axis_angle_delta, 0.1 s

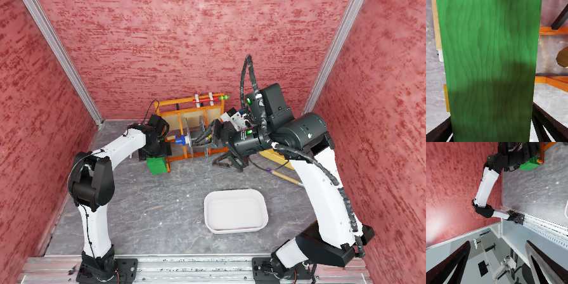R 181 -49 456, 9 85 -53, -3 -53 -85, 87. L 442 186 86, 29 6 -95, 21 -98 0, 92. Camera -131 -60 883, 63 -1 -77, -1 -100 0

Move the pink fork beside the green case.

right position: 0.0 0.0 0.0; gripper: 8.8
left position: -1.3 0.3 1.0; rotation: 0.20 0.98 0.00 2.5; gripper: 9.3
